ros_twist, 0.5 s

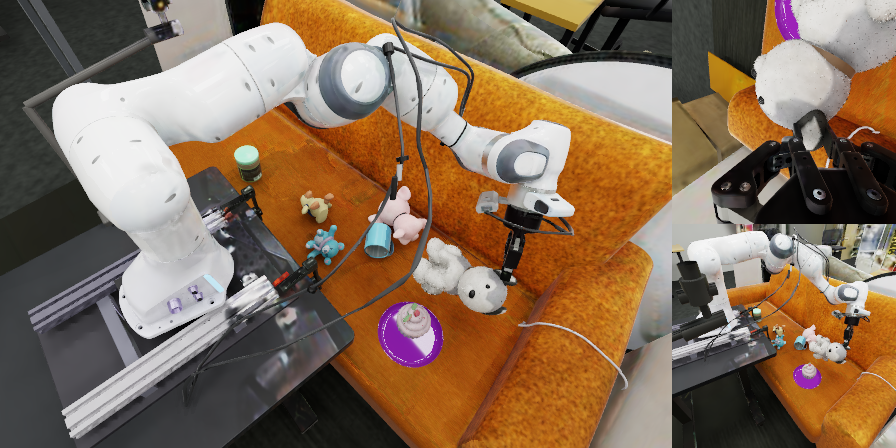R 561 -400 263, -46 -38 -80, 77 28 -57, 27. Camera 1 -451 1056, 35 43 -83, 78 -63 0

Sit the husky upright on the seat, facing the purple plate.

twist: {linear: {x: 0.009, y: 0.045, z: -0.009}, angular: {x: -0.91, y: -0.20, z: 0.43}}
gripper: {position: 0.000}
